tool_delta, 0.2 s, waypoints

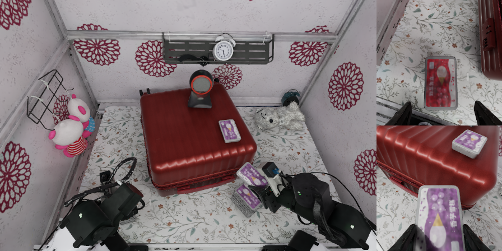R 230 637 297, -52 52 68, 74 -13 66, 59. L -221 705 250, -18 81 56, 95 -1 32, 79. Camera 879, 1 77 64, 100 -1 0

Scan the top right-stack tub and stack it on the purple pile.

R438496525502490517489 L500500500500500500502
